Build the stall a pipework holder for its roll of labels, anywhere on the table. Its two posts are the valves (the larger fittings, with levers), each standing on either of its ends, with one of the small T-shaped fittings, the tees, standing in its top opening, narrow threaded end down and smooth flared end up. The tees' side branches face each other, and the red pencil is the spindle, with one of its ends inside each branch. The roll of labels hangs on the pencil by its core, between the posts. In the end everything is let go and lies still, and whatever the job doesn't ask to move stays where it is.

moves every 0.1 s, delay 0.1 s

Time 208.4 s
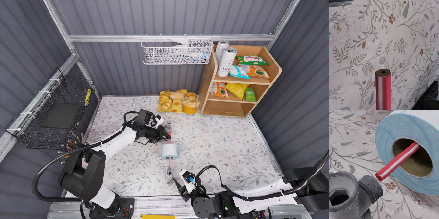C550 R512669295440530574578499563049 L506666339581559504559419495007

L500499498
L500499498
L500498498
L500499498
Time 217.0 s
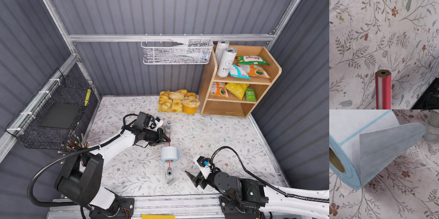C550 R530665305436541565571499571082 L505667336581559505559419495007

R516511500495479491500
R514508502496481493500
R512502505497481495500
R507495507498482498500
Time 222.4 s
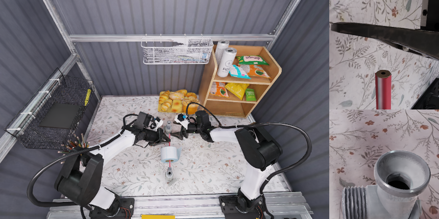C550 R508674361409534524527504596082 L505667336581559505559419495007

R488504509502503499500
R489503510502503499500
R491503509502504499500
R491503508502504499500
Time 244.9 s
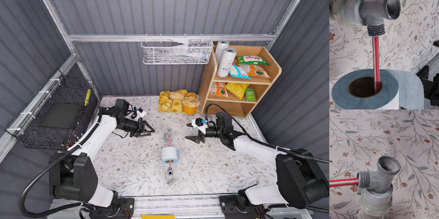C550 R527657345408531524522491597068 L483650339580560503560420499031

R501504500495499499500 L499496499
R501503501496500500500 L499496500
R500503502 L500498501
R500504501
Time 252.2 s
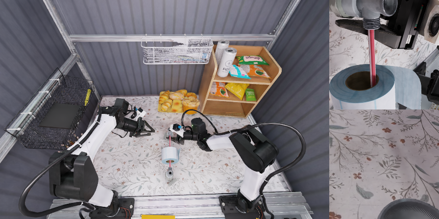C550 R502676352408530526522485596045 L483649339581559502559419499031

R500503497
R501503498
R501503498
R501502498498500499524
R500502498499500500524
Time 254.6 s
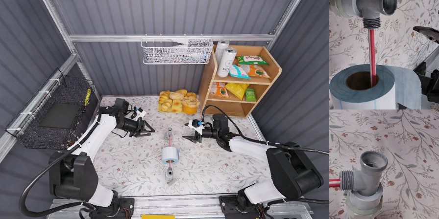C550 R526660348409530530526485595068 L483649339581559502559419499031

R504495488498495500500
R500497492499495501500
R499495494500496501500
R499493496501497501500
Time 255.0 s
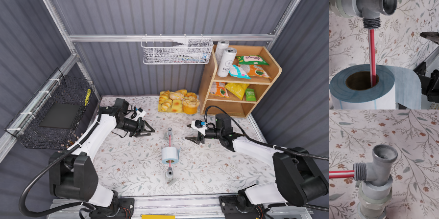C550 R527661345409532527524487596068 L483649339581559502559419499031

R499493497501497501500
R499492498502498501500
R499492500502498502500
R499492501
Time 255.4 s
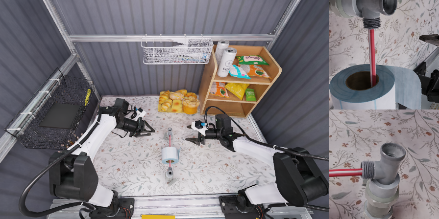C550 R527660344408532524522488597068 L483649339581559502559419499031

R499494502
R499496502
R499498501
hold
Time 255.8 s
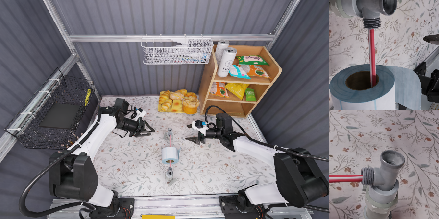C550 R527659344408531524521487597068 L483649339581559502559419499031

hold
hold
hold
hold
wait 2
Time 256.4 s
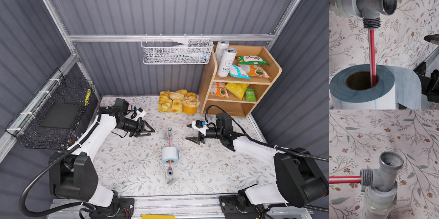C550 R527659344408530524521487597068 L483649339581559502559419499031

hold
hold
hold
hold
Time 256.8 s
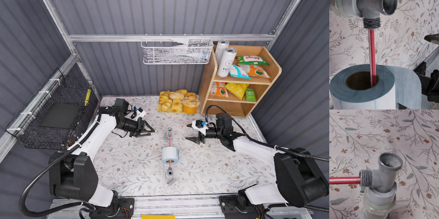C550 R527659344408530524521486597068 L483649339581559502559419499031

hold
hold
hold
hold
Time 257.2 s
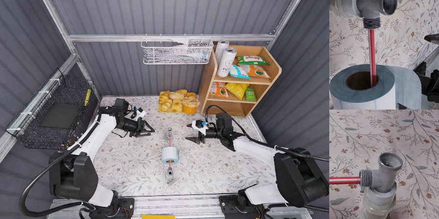C550 R527659344408530524521486597068 L483649339581559502559419499031

done
